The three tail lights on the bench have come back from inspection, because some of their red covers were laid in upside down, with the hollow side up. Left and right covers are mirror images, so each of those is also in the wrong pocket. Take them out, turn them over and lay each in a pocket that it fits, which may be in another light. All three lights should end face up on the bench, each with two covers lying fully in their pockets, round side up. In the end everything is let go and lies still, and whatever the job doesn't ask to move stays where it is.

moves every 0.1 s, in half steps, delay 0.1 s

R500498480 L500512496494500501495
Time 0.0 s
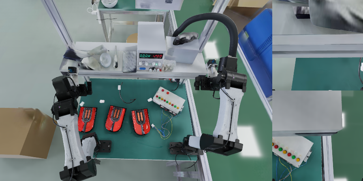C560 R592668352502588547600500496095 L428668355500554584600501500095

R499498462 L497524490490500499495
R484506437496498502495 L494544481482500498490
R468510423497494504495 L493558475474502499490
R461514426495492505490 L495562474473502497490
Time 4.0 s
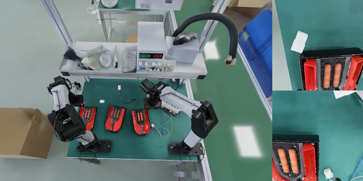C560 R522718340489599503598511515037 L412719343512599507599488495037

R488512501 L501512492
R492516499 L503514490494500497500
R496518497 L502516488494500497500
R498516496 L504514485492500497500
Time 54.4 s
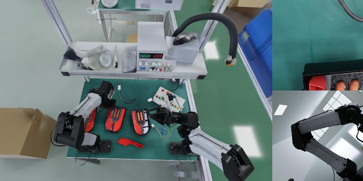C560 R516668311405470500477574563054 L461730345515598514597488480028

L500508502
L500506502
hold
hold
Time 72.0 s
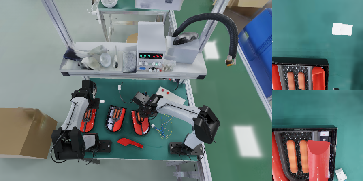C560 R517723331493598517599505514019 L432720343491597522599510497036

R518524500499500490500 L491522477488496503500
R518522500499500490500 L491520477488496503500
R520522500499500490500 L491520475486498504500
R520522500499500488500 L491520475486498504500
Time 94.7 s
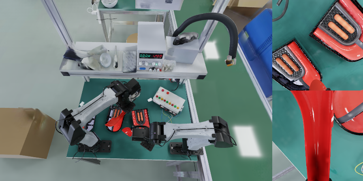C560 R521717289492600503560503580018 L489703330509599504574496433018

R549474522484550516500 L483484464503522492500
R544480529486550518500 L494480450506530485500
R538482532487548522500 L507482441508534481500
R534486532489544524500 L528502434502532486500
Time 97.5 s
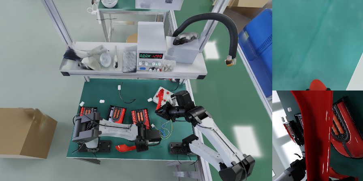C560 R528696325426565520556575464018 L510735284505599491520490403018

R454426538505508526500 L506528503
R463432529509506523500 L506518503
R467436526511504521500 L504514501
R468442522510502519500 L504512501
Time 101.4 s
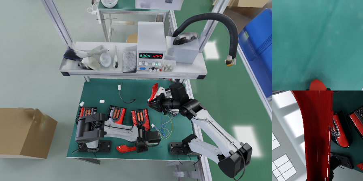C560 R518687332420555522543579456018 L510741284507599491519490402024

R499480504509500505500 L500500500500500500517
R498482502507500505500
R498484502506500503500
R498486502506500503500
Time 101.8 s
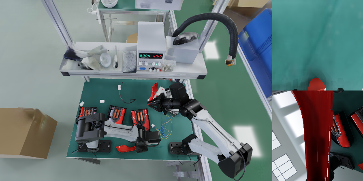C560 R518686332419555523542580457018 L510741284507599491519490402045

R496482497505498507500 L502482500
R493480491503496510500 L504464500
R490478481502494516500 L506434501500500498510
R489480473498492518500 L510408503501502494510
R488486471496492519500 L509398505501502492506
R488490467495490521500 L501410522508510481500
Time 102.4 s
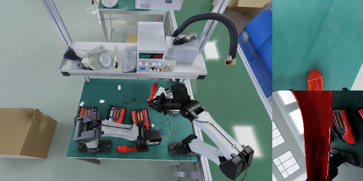C560 R517683330415548521537583458018 L512732284508599491518490402055

R485490464493490523500 L495428539513518472500
R487486463491488523500 L489446556520522465500
R487482463493488525500 L490460562523526461500
R490482469493490523500 L495466561527528456500
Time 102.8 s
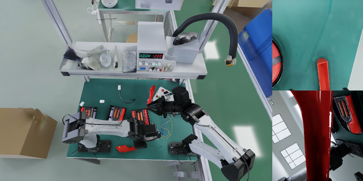C560 R515681325410540516530585456018 L509724290521598495509493401055

R492486471493490523500 L503464560530528452500
R493484473493490521500 L507458558532528448500
R493484475493490521500 L509452555532526446500
R493486477492492519500 L510450551532526446500
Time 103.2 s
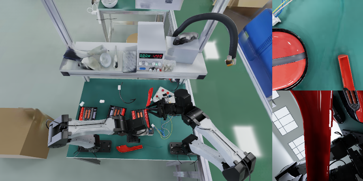C560 R515680321406533512524585454018 L505722297537593502499503400055

R495486476494492517500 L512448545532528446500
R495488476494492517500 L517448536532530446500
R495488476496492515500 L520446532534530445500
R495492478496492513500 L524444529533530443500
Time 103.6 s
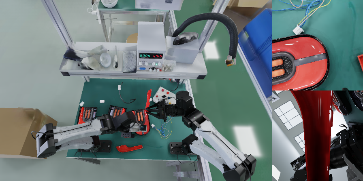C560 R514678319404526508519585451018 L503719305557581510492518402055

R495492478497492510500 L528442529535530443500
R496494480497492508500 L530436529537530443500
R498496480497494508500 L531432524539530443500
R498500484497494506500 L529424525541530442500
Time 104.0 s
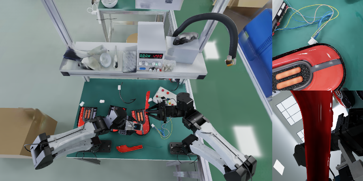C560 R513676316402522505516585450018 L503716311576564514488535407055

R498502486499496506500 L527418525543528442500
R499502490 L523412525543526442500
R499502492 L521408524545526444500
R499502494 L515400520543524444500
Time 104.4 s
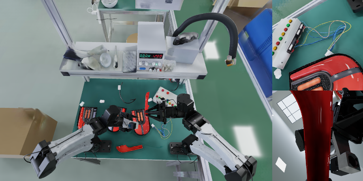C560 R513676315402520504515585449018 L504711316588544516490551414055

R500504496 L510396517544524446500
R500504496 L504392514542522448500
R500504496 L497392510540522453500
R500504496 L493396505537522457500
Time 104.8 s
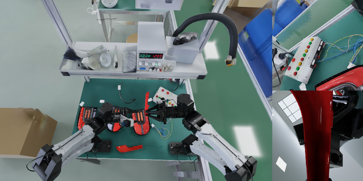C560 R513676315402520503515585449018 L503700321596522516498565424055

R500506496 L488402499538520461500
R500506496 L485410492536520465500
R500506496 L482416488535518470500
R500506496 L486428486533516476500
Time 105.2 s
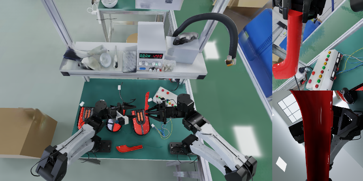C560 R513676315402519503515585449018 L501690323599505512505575434055

R500506496 L490440483532514480500
R500504496 L500452484529510486500
L508462487525506489500
L517470490519504492500
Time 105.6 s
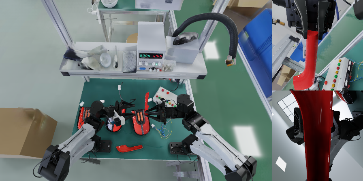C560 R513677314402519503515585449018 L500685322600497508507582442055

L521474493515502492500
L520476500511500495500
L519474504511498495500
L517470504511496495500
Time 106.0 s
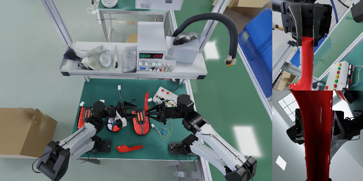C560 R513676314402519503515585450018 L503685320600497505505582443055

L517466504513496492500
L515462506513496492500
L513464508511496493500
L509462507511496493500
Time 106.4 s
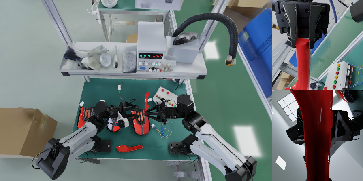C560 R513676314402519503515585450018 L506686320600498505505582444055

L505462505511498493500
L502462504511498491500
L502462504511498491500
L502464504511498493500
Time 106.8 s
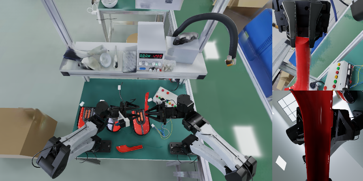C560 R513676314402519503515585450018 L506687321600498506505582443055

L502464502511498493500
L502464502511500493500
L502464502509500493500
L502464502509500493500
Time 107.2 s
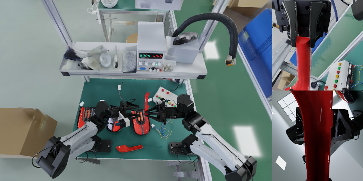C560 R513676314402519503515585450018 L506686321600498506505583444055

L502464502509500493500
L502466502509500493500
L502466502509500493500
L502464502509500493500
L502466502509500493500
L502466502509500493500
L502466500509500493500
L502464500509500493500
L502466500509500493500
L502464500509500493500
L502464502509500493500
L502464502509500493500
L502464500509500493500
L502466500509500493500
L502466500509500493500
L502466500509500493500
L502466500509500493500
L502466500509500493500
L502468500509500493500
L500476500507500493500
L500486502
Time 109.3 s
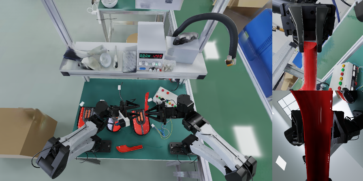C560 R513676314402519503515585450018 L506683321600496506507584446055

L500492502
L500496502
hold
hold
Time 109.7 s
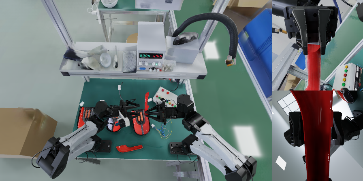C560 R513676314402519503515585450018 L506682321600494506508585448055

hold
hold
L509500509
L516502516500498500500
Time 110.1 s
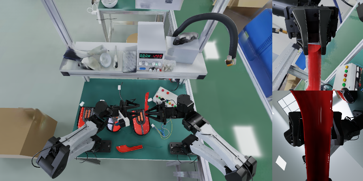C560 R513676314402519503515585450018 L507682321600494506508585448055

L525498519
L527498519504498500500
L526494515506498499500
L523486509510498497500
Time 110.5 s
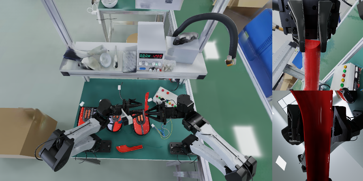C560 R513676314402519503515585450018 L511684324600496506507584446055

L521488507508498497500
L519492506508498499500
L515494506506498499500
L515494504506498499500
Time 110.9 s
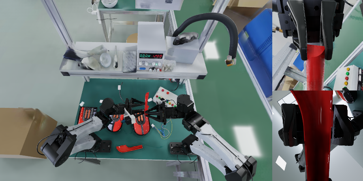C560 R513676314402519503515585450018 L514683324600495505507585447055

L513496504
L512496502
L506496503504498500495
L504496503506498499495
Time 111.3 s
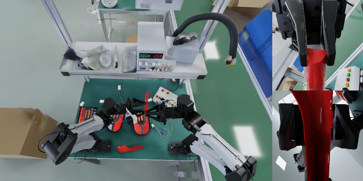C560 R513676314402519503515585450018 L516683324600495505507585447054

L502496504504498500490
L502496502504498500490
L502496502504498500490
L502498502504498500493
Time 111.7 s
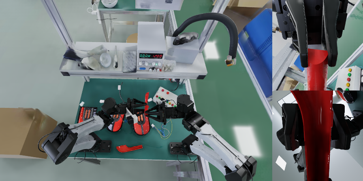C560 R513676314402519503515585450018 L516683325600495506507585447040

L500498502
hold
hold
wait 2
L500498500504500500495
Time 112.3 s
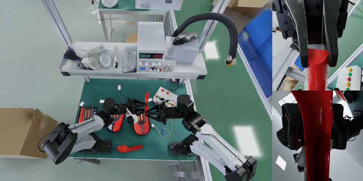C560 R513676314402519503515585450018 L516682325600495507508585448037

L500498500504500500495
L500498500502500500490
L500498500502500500490
L500498500500500500490
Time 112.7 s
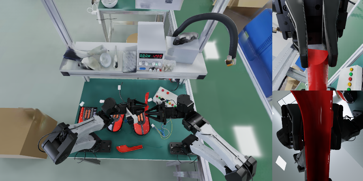C560 R513676314402519503515585450018 L516682325600495507508586449024

L500498500500500500490
L500500500500500500490
L500498500500500500491
L500498500500500500495
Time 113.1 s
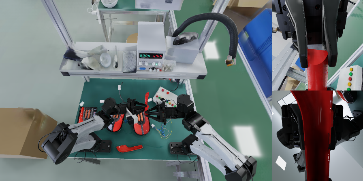C560 R513676314402519503515585450018 L516682325600495507508586449019

L500498500500500500495
R500500500500500500519 L500498500500500500495
R500500500500500500519 L500498500500500500505
R500500500500500500512
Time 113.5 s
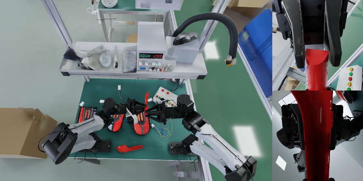C560 R513676314402519503515585450036 L516682325600495507508586449019

hold
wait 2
R512498501 L484502500
R523498503500500498500 L468502500
R532502496505494493514 L460504515488492503500
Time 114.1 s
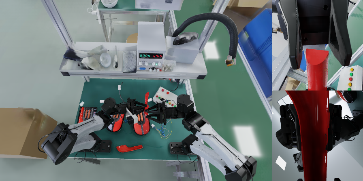C560 R514677314402519503515585449036 L515681325600494507509586450019

R537502491513490490514 L458514531475486509500
R517518474520478485508 L457516540463478511500
R497526462530468482500 L459520541453474514500
R482534452536460481500 L454524536451470514500
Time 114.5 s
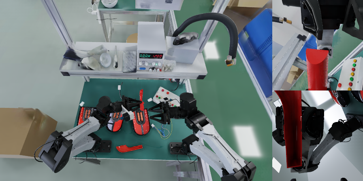C560 R518679313403525499523587456050 L508680330598498518512582444019

R478540452538458481500 L450532534449466514500
R480542454540458483500 L448546533445464515500
R483540460542460485500 L448552535441464515500
R485538462544460484500 L450546534443462513500
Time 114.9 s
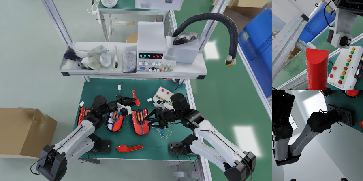C560 R514687305408535483539588473050 L501680334595506532518572433019

R488538465545460486500 L448538533445462513500
R490540469543460487500 L447530527445462513500
R494538470543460487500 L445526525447462513500
R495538474543460487500 L444526517447460513500
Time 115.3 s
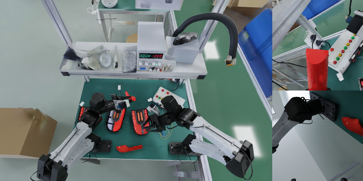C560 R512695298417547470550587497050 L494682339586520546528557423019

R497538476543458487500 L441528511447460513500
R498536482543458487500 L436528504447460513500
R500536484543458487500 L432528500449460512500
R502534488541458487500 L431530494449458512500
